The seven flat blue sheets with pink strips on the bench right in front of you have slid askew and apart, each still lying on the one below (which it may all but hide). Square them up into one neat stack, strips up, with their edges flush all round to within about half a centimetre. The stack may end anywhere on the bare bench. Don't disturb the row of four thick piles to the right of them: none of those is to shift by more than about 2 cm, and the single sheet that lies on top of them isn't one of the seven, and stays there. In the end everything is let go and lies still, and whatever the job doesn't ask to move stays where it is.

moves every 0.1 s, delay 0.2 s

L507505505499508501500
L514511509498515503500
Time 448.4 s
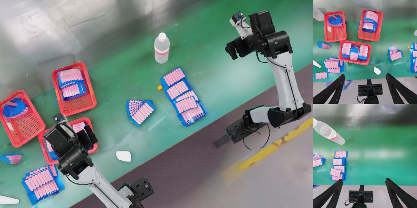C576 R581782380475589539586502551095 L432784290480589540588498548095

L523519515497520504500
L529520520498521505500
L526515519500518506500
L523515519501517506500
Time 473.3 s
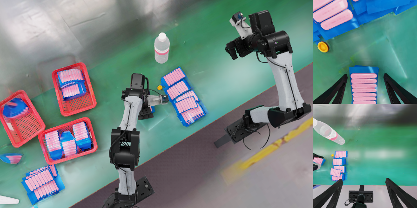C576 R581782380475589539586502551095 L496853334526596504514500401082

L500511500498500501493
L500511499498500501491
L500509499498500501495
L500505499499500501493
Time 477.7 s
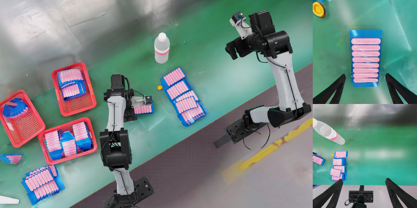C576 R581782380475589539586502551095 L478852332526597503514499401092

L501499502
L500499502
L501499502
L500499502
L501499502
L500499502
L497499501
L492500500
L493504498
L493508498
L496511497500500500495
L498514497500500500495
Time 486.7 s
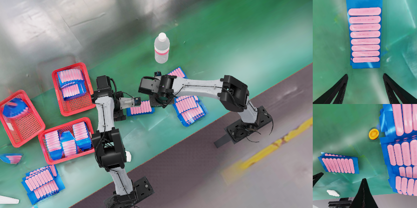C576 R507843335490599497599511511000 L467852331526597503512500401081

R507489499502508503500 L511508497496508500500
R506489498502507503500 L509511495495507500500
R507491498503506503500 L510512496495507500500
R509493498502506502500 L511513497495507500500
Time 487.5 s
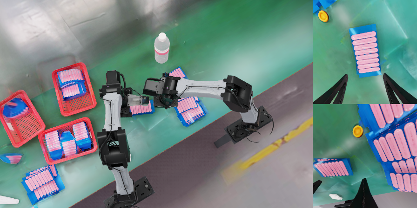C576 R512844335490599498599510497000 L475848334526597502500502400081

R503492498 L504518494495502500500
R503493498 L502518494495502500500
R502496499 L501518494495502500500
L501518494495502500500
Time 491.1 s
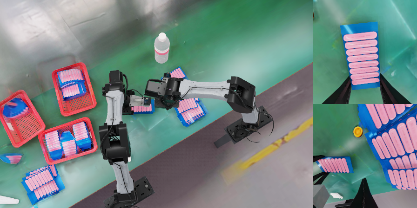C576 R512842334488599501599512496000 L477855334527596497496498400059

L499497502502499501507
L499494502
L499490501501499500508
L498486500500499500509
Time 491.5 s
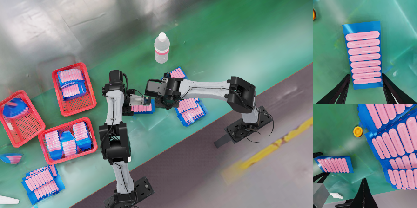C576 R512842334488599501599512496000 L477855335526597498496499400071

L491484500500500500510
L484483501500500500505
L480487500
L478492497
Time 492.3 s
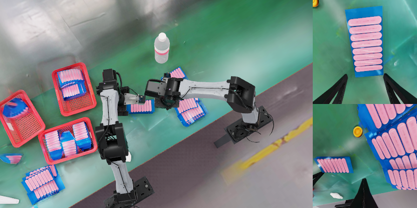C576 R512842334488599501599512496000 L470854336526597498497499400083

L489493499
L488494498
L488495498
L491494498
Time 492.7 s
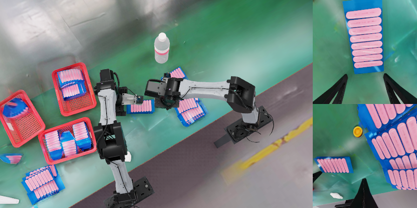C576 R512842334488599501599512496000 L468854336526597498496499400083

L495492499
L497491499
L497491499
L497491499
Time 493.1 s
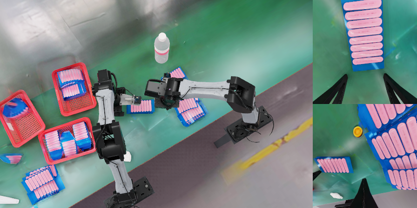C576 R512842334488599500599512496000 L466855336526597498496499400083

L497491499
L497492499
L498494499
L499495499
L500495500
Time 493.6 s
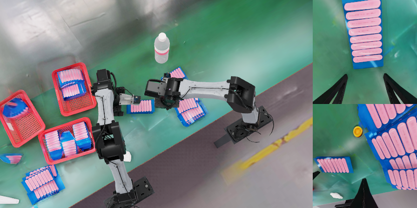C576 R512842334488599500599512496000 L466854335526597498496499400083

L501496502
L500496502
L500496502
L501496502
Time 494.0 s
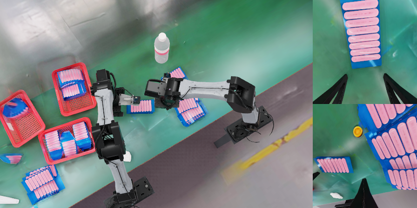C576 R512842334488599500599512496000 L465854335526597497496498400083

L501496502
L500497501
L500497501
L501497501
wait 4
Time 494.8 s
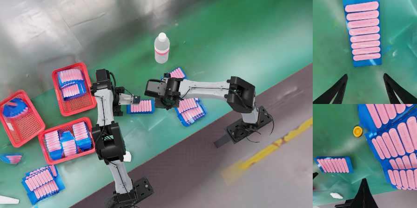C576 R512842334488599500599512496000 L465853335526597498496499400083

R503494500 L503497500500499499500
R507488500 L505493500
R516478500 L514489501
R524468500 L521486502
R531460500500499501500 L533488504
R533458499 L544491504
R527469501 L536495503
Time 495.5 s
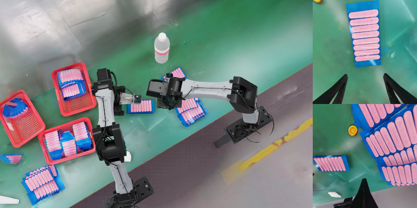C576 R516839333490600500599510496000 L468850336526597499496500400083

R529477501 L535498502499497500500
R531482501 L534500503500496500500
R530483501 L531500504500496500500
R524481501 L531503503500497500500
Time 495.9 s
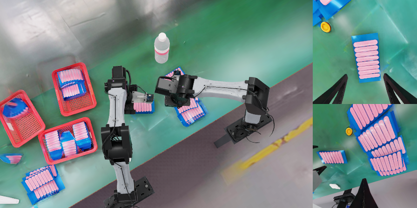C576 R524831333489599500599511497000 L480848337526597498494499400083

R517484501 L528506501
R515488501 L524507502
R514490501 L520508501
R510490502 L513508500
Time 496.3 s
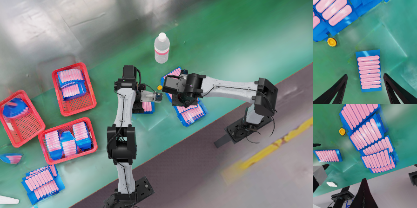C576 R530828332490599500599510497000 L490848337526597499496500400083

R507490502 L510511499
R505491502 L508513498500498500500
R504491502 L509514497
R504491502 L511513498501499500500
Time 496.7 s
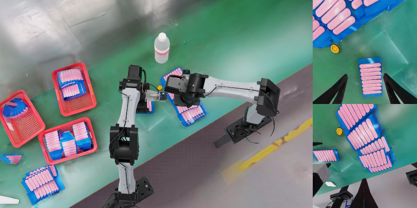C576 R532828332490600499600509497000 L493848338526597500497501400083

R503492502 L509509501
R502495501 L506509501
R501498500 L503510501
L502509500
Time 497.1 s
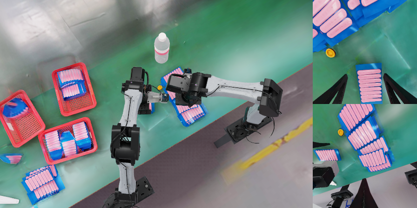C576 R533826333489599500599511497000 L496851337526597500497501400083

L502507500
L502506499
L502506499
L502506498
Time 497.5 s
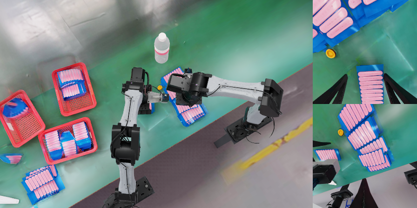C576 R533826333489599500599511498000 L496852338526597501498502400083

L502506498
L502505498
L502503499
hold
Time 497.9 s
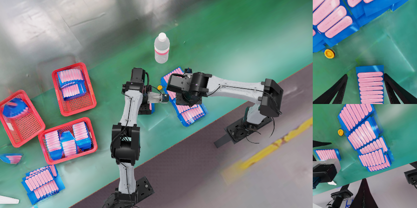C576 R533826333489599500599511498000 L496853337526597501498502400083

hold
hold
hold
L499501497500500500511
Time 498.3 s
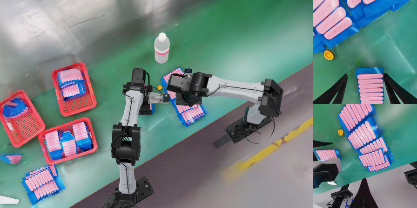C576 R533826333489599500599511498000 L496853337526597501498502400083

L499501495500500500511
L499502495500500500506
L499501498
L500502502
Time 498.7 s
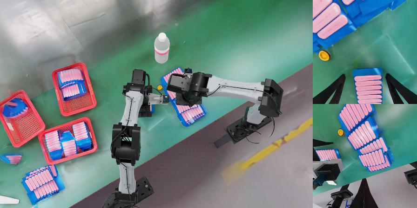C576 R533826333489599500599511498000 L496854336526597500498500400094

L500505502501500500500
L500505502501500500492
L500504500500500500492
L499505498499500500488
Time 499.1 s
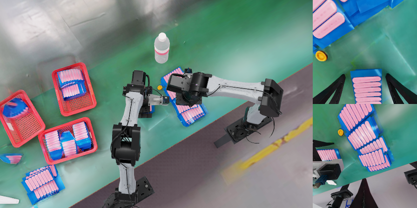C576 R533826333489599500599511498000 L496855336526597500498501400092

L499505496499500500492
L499505496499501500490
L499505495499501501493
L499505496499501501491
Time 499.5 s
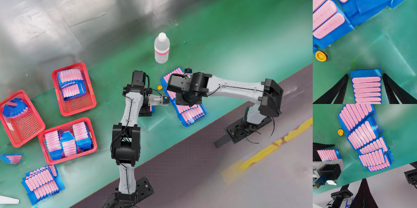C576 R533826333489599500599511498000 L496855335526597501498501400078

L499505496499500501494
L499505497499500501492
L499505497499501501495
L498505497499501501493
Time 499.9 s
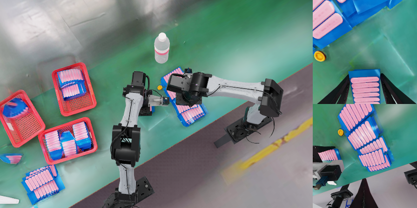C576 R533826333489599500599511498000 L496855335526596501498501400067

L498505497499501501495
L498505497499501501494
L498504498
L498504498
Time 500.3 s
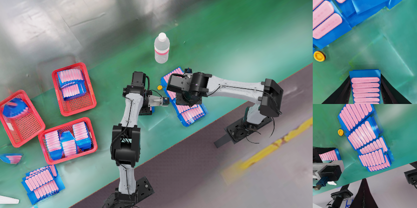C576 R533826333489599500599511498000 L496855334526596501498501400059

L498505498
L498504498
L498504498
L499501499499500501505
L499499500498500501505
L499496500498500501512
L499492499497500501510
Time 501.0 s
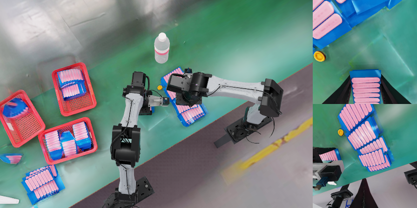C576 R533826333489599500599511498000 L496855335526596501498502400061

L499488499497500500516
L501484502499500499512
R492503501 L498481504500500499513
R484507501 L494480505500499499508
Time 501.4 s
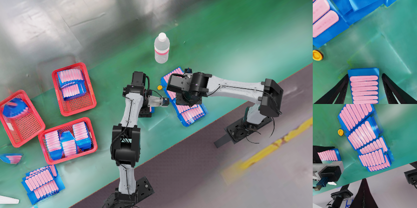C576 R533826333489599500599511498000 L496855334525597499498499400079

R471513502 L482480505
R463518503 L472481504
R467516501 L471484503
R470515501 L466485504
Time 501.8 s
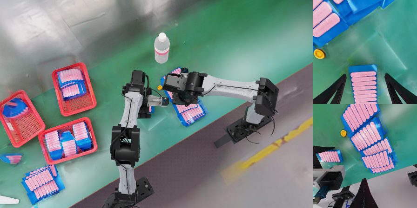C576 R528828334489599500599511498000 L494853333524597497496498400089

R471515501 L464485505503501498500
R475512501 L470486506503501498500
R477516500 L468488507503501498500
R481516499 L473490507502501498500
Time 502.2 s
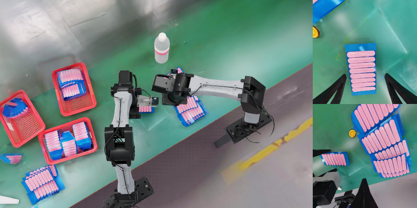C576 R518833335489599500599511498000 L482852333524597497498497400089

R480515499 L475493506
R484513499 L481495505
R487512499 L484497503500500498495
R489511500 L487497503501500498495
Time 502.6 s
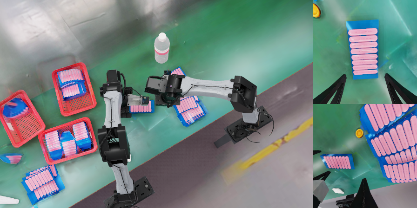C576 R512837335489599500599511498000 L473852334525597499498499400089

R489511500 L488497504
R490511499 L488497505
R493510498 L490497505
R493509499 L492497505501499499495
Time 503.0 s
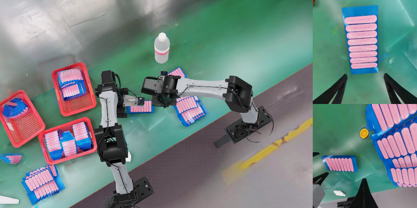C576 R509840335488599500599512497000 L469853334525597498497499400085

R493510499 L494496506501499499495
R493511499 L494496507
R495509499 L495496507
R497507499 L495495507
